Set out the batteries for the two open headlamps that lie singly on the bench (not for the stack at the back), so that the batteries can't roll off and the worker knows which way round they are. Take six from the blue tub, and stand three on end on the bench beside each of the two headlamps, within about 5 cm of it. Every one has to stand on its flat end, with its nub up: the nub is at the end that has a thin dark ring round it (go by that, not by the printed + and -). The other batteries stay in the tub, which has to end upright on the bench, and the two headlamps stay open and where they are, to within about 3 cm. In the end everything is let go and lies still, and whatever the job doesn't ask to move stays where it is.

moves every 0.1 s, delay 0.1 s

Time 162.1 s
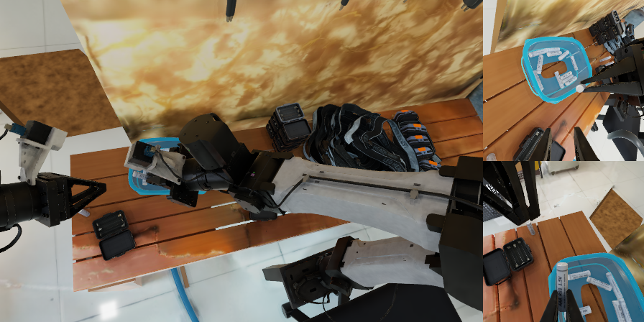C566 R476629292421561510511497599009 L458623286570558541571436470024

R492474501503499509500 L517473513508504485500
R494476500503499508500 L515478510507504488500
R495479500502499507500 L514482508505504490500
R496486500502499505500 L514483507505504491500
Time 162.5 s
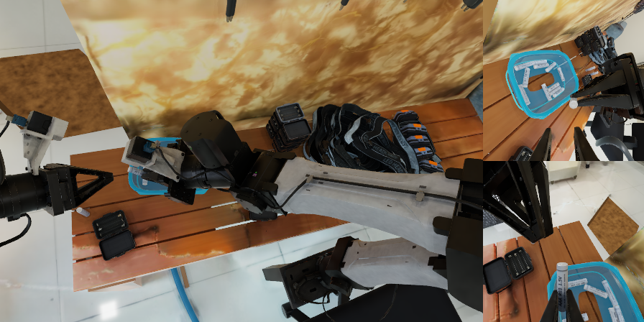C566 R475624293418556512511496599009 L461621290576548543563429468024

R498494500 L515483506505504491500
L513484505506504492500
L511483503506503494500
L508483502506503495500
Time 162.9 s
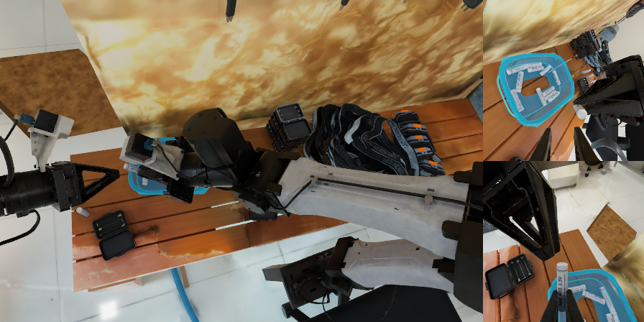C566 R474622293416553512510495599009 L464621291579544542559426468024

L507482502505503496500
L506482502505503497500
L506483501505503497500
L506484502505503497500
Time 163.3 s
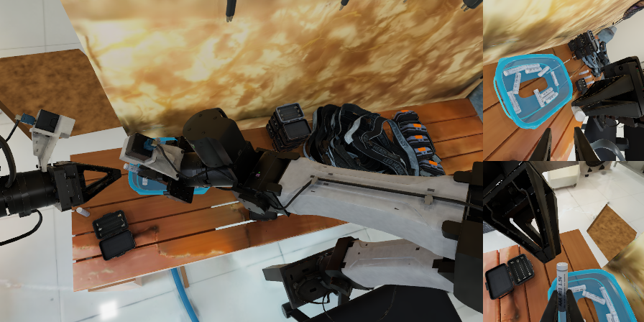C566 R474622293416553511510495599009 L464620291580543542557425467024

L504485502505502498500
L502488502504501499500
L501490503503501500500
L500491502
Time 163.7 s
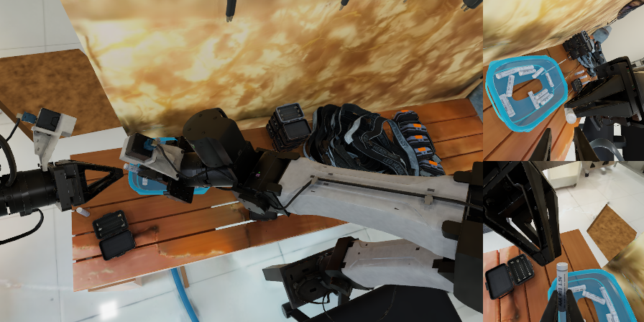C566 R474622293416553511510495599009 L466619291582540541555424465024

L500494502
hold
L499503498
L499503498
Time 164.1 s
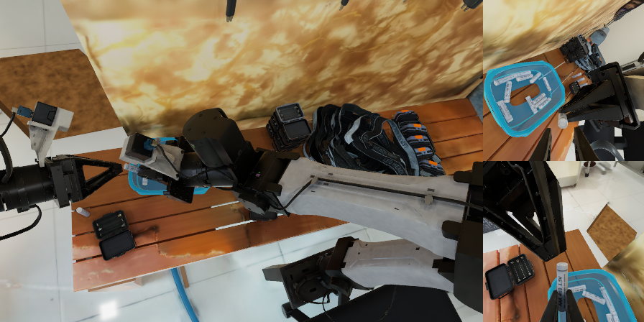C566 R474622293416553511510495599009 L466616292582538542555425462024

L499503499
L499502499
hold
hold
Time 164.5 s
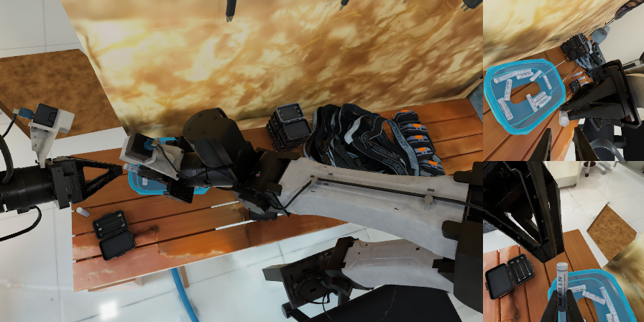C566 R474622293416553511510495599009 L466617291582539542555425463024

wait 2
L503502503
L506503504
L509503505
L509505507
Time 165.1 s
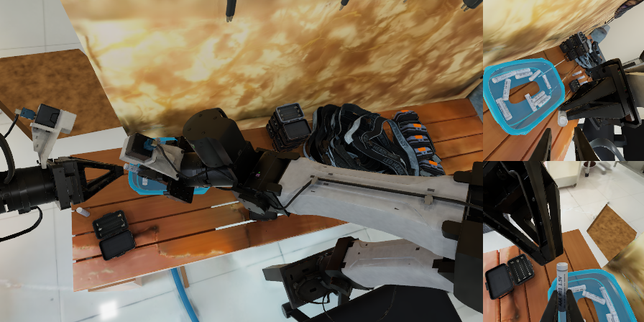C566 R474622293416553511510495599009 L467616291582539541554425462024

L508506509
L507508510
L507509510
L505507509
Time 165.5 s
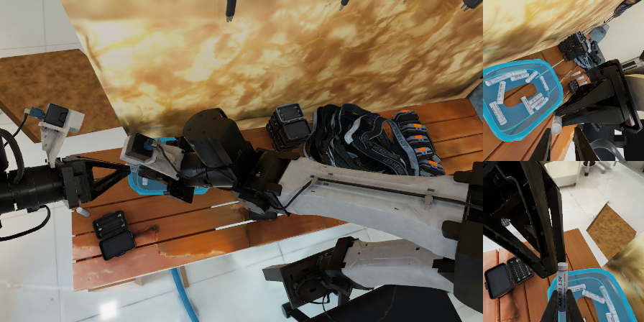C566 R474622293416553512511495599009 L469617292583539541554425461024

L502505508
L500505507
L500505507
L500505506
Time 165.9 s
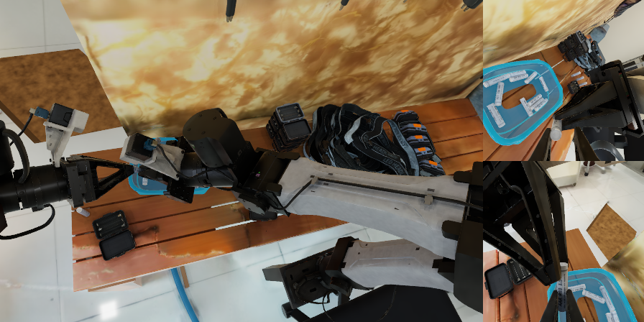C566 R474622293416553512511495599009 L470617292583539541554425462024

L500505506
L500504505
L500503503
L500501502
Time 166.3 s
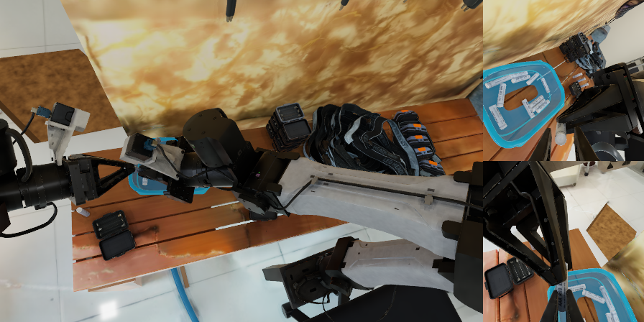C566 R474622293416553512511495599009 L470618293582539541555425463024

hold
hold
L501501500500500500483
L501501500500500500483
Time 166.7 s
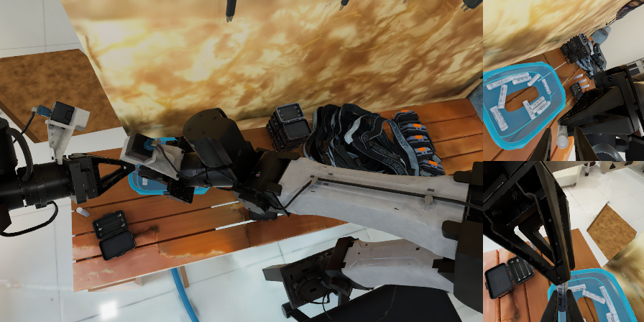C566 R474622293416553512511495599009 L470618294582539542555425463020

L500501499500500500492
hold
hold
hold
R502502502500500499516 L499497497501501499500
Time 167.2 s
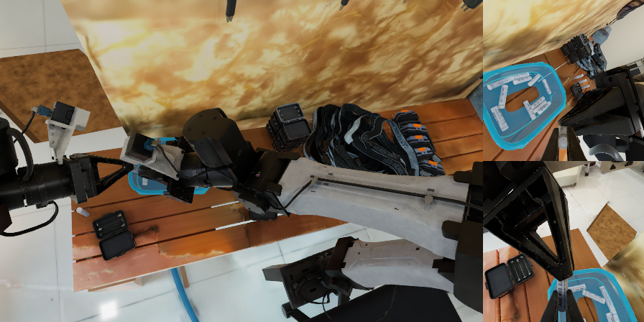C566 R474622293416553512511495599009 L470618294582540542555425463009

R504504505500500498516 L498493496
R511500503500501497510 L493490496
R518495501499502497500 L488486496
R520497503497509495500 L485484494501501502500
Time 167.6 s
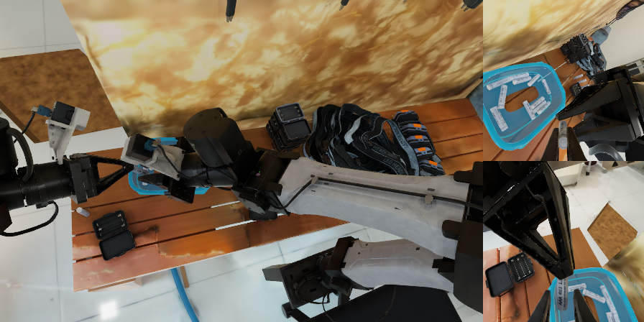C566 R475622293417554511510495599025 L470618294582539542555425463009

R519499505494515494500 L481482493502501504500
R516510507491521491500 L482488488502500509500
R515518509489525488500 L482495483501500512500
R512517509489526488500 L482504481499498515500
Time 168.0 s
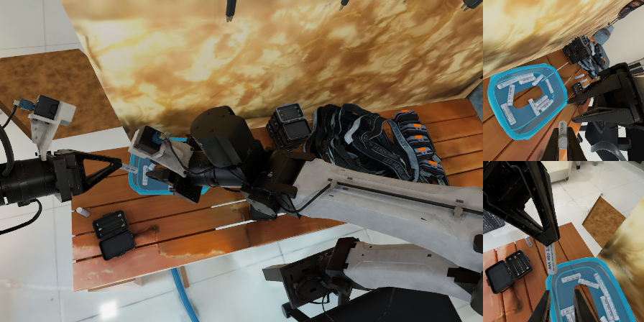C566 R479621294420558518521499598025 L466615293580542543558428462009

R510513513490528490500 L480508482499497517500
R509513515490528490500 L479510483499496518500
R510517514490529489500 L478510483499496519500
R510518513489529489500 L477511482499496520500
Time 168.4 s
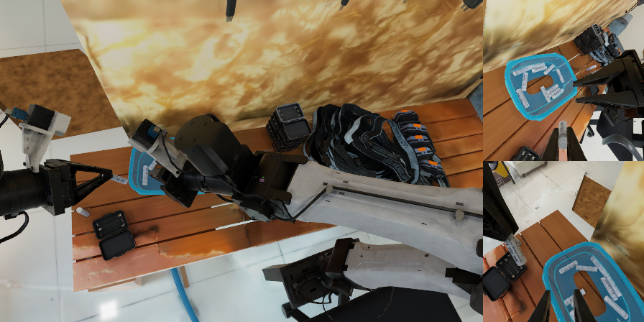C566 R480623295431566528542505591025 L462617289572553544569437463009

R511517512490529489500 L478512481498496520500
R512516512490529489500 L478514480498496520500
R512517512490528489500 L478515480497496520500
R513517511490528489500 L479517478497496520500
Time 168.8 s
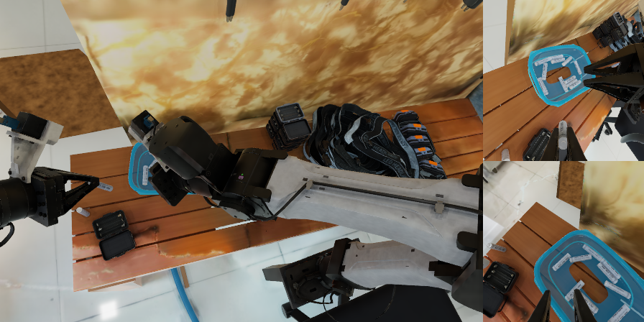C566 R480626298444575536563510577025 L456619286560565547580451466009

R514518510491528488500 L480519476496496519500
R514518508491528488500 L480521475495496519500
R514518507491528488500 L479521476495496520500
R515518506491528487500 L479521476496496520500
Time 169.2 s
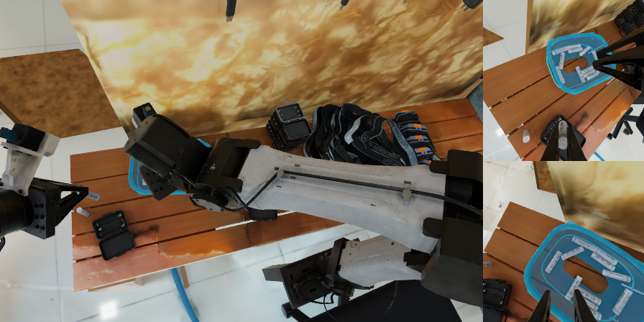C566 R480630300459583539580511559025 L452622282546574549588465469009

R517518506491528487500 L479521476496496520500
R517514503494521489500 L483517480496497515500
R518514502495519489500 L484516483496497514500
R517512501495518489500 L484516483496497513500
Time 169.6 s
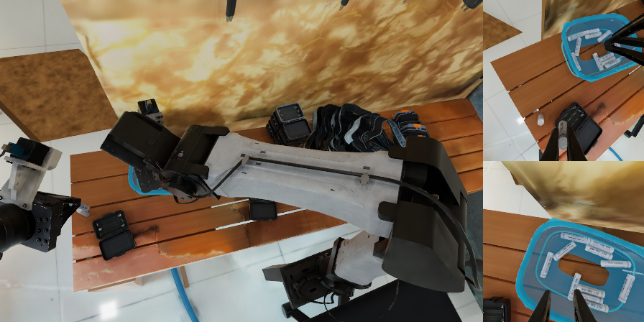C566 R480633302474589538591510539025 L448625279533580550594479472009

R513512502496518490500 L485516482496498513500
R513510502497514491500 L487512484497498510500
R515510501498512491500 L489512486497498510500
R514509501498512491500 L490513486497499510500
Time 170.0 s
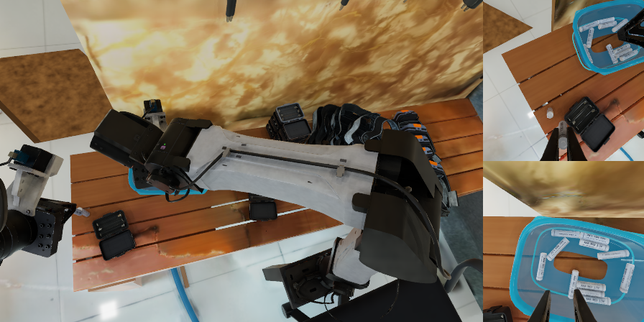C566 R481636302482592535596508526025 L445628277524583550596488474009

R513509502498512490500 L491514486497499510500
R513510502498513490500 L490514487497498510500
R514510501498511490500 L490512488498498509500
R515508501499508491500 L491508490499498506500
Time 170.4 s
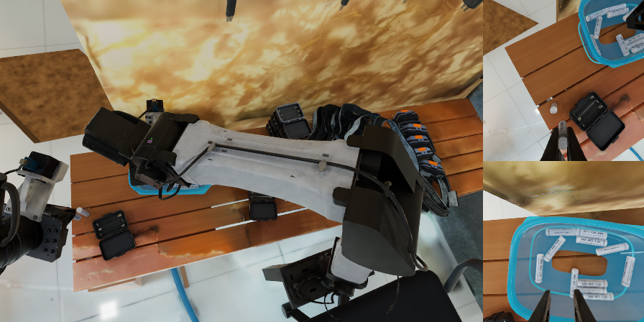C566 R481637302488594533598506516025 L445631275518586548596494474009

R514506501500505492500 L492506492499498504500
R513505501501504493500 L493503493499498503500
R512504502502503493500 L494503494
R511504502502503493500 L495503493
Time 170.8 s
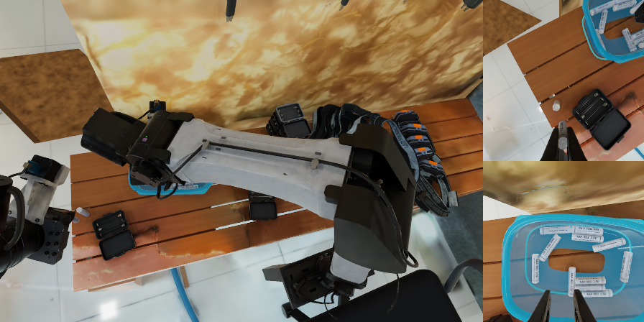C566 R482638301492594532599504512025 L444632274515586548597497475009

R509504502502502494500 L496503493
R507502501501501496500 L496503494
R504501501 L497502495
L498503496
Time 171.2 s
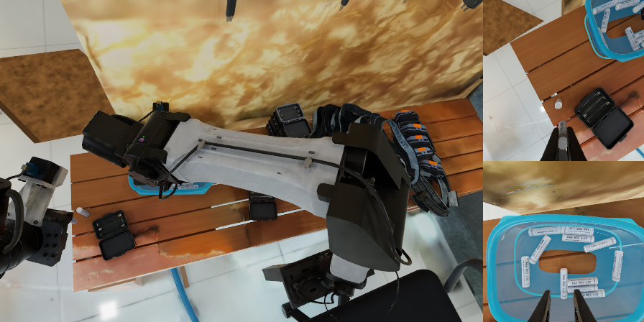C566 R484639302497594533599499510025 L443632274514586549597498476009

L499503496
L499502497
hold
hold
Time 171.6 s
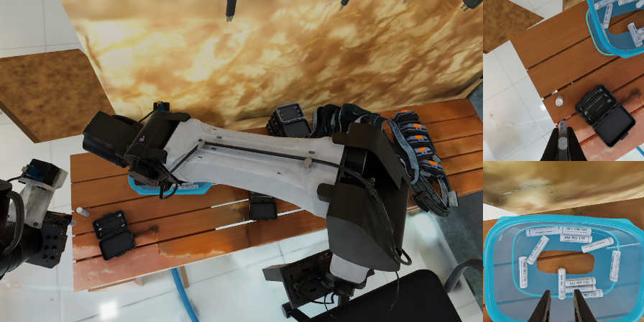C566 R484639302498594533599499510025 L443633273513587548597499476009

hold
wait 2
R499510501500499500492 L500510501
R499518501501499500492 L500518502
R500522501501499499495 L500520502
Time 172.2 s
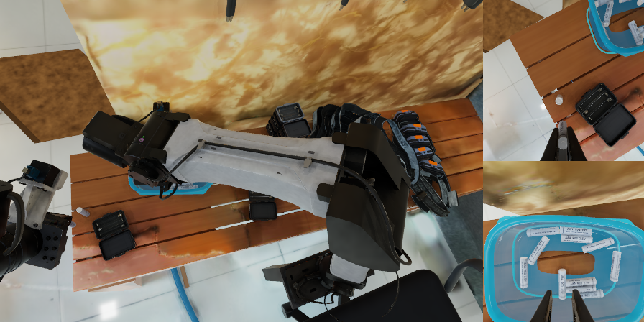C566 R484639302497594533599499510019 L443634272513587547597499476009

R502525500 L501518505
R502522500 L501515508
R501519500 L501514508503500500500
R502516500 L501512507
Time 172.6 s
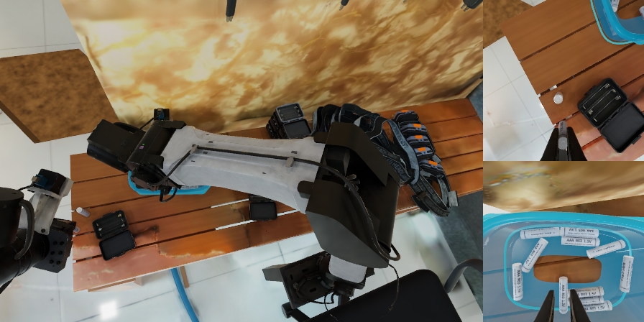C566 R484645302498594533599498510017 L442640271513588546597499476009

R502512500 L501507507
R502508500 L501503507
R503506500 L501501507
R503506499 L501502505
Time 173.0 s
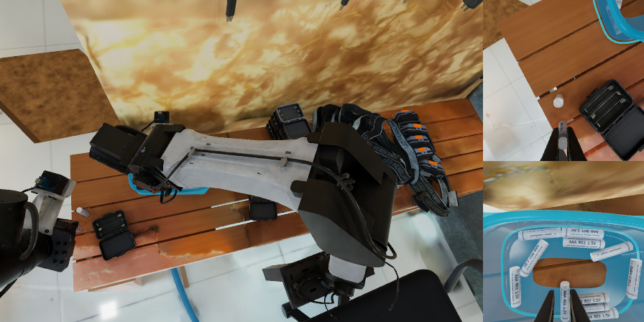C566 R483647303497594534599499510017 L442642272513587547597499476009

R504506499 L501502503
R504506499 L500501502
R504509499 L500504501
R502510499 L500507500
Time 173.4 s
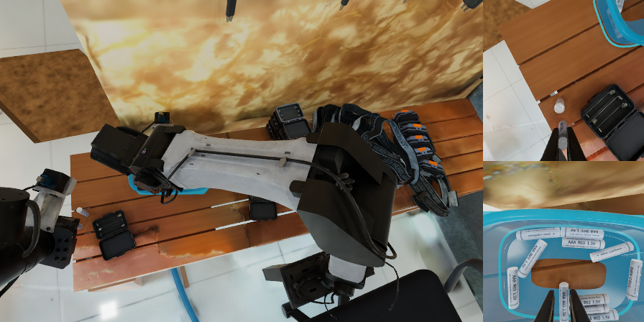C566 R484648303498594534599499510017 L442642273513587548597499476009

R501510500 L500510499
R500509500 L500509499
R500507500 L501506501
R500504500 L501503501
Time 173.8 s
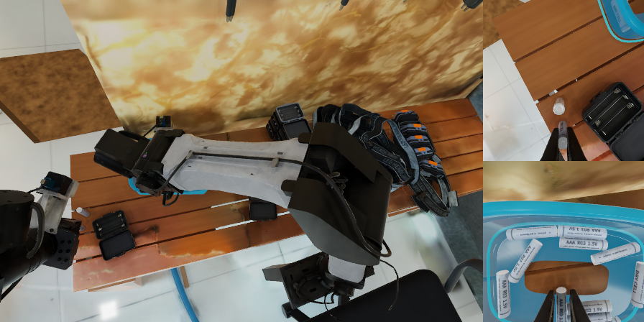C566 R484651302499594534599498511017 L442645273513587548597499476009

R499502500 L501502500
L500502499
L500502498
L500502498
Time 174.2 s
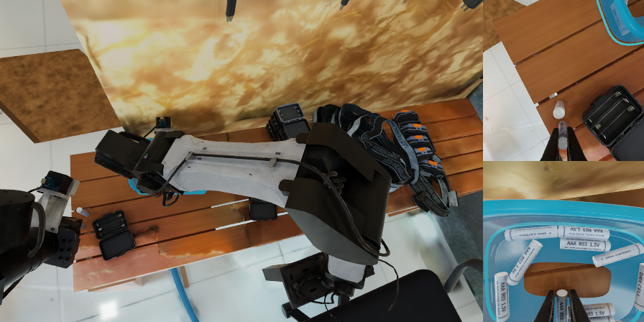C566 R484652302498594534599498511017 L443645273513586549597499476009

L500502498
L500502498
L500502498
L500502498
L500502498
L500502498
L500502498
L500502498
R499497500500500501491 L500499500500500499516
R497493501500500502491 L501495501501500499516
R496489501 L501491503502500499510
R495485502501500503500 L501486506504500499500
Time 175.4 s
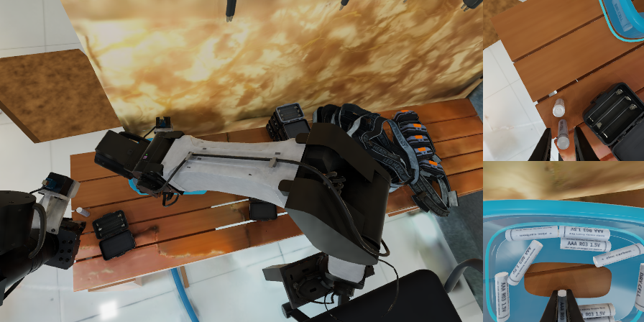C566 R484652302498594534599498511010 L442646273512587548597499476024

R496475502501500503500 L501477506504500499500
R496465502501500503500 L501468506504500499500
R496454501500501505500 L501457507505500499500
R497446501499502506500 L501449508506500499500
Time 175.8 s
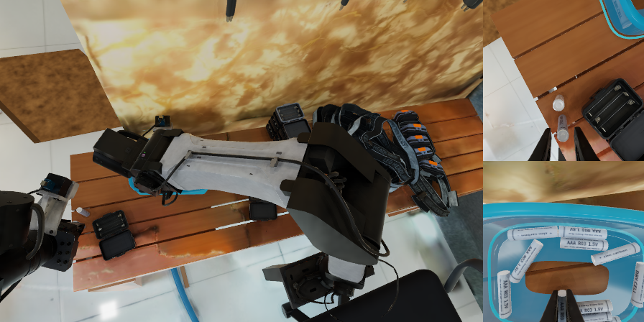C566 R484650303499594534599497511010 L442644272512587547597499476024

R502447499494506511500 L510451507510505500500
R507452497489509515500 L519456505514510502500
R513461495484512517500 L529464506518513503500
R516467495482514517500 L533468509520514504500
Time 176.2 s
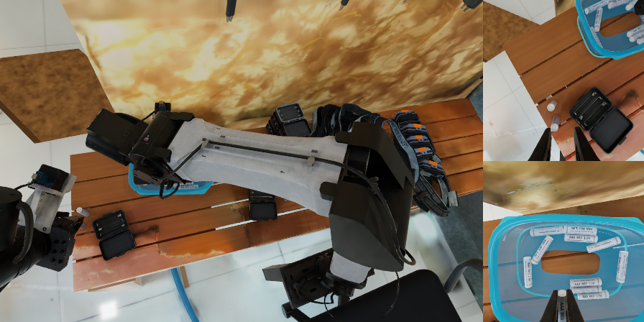C566 R484638302493595530600505508010 L447633273516583553595501470024

R518474492480514517500 L534472513523514504500
R518477489480513517500 L534475515524513504500
R517477488480513518500 L535473517526513504500
R516475488480513519500 L537469520527513503500
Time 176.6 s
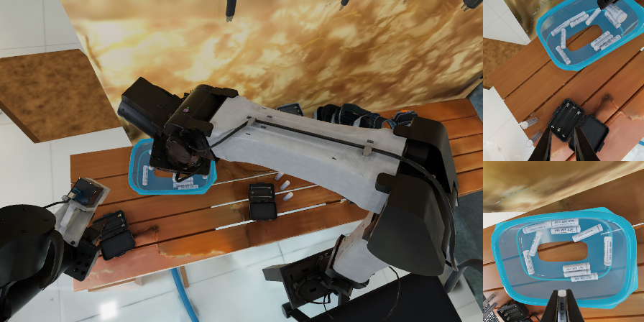C566 R490633302483597515598518492010 L459630273522576561588511454024

R514473488480513520500 L538465522528513502500
R513473489481514521500 L539464522528513502500
R512473489481513521500 L539464521528513501500
R511473489481513521500 L540462520529513501500
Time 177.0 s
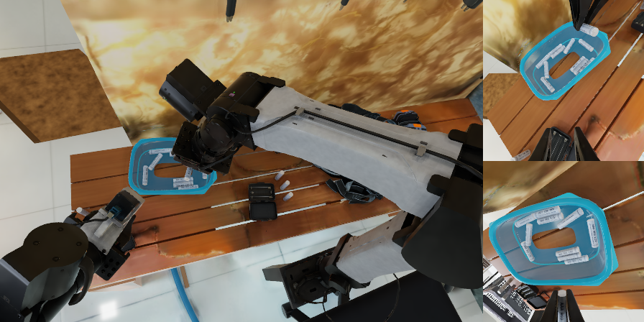C566 R497629300471596501592529474010 L471627275531564570579525443024

R509472490482513522500 L541462520529514500500
R509471490482513522500 L541460520529514500500
R503474492487509518500 L529464517523509499500
R498478494492505513500 L527464517522509498500
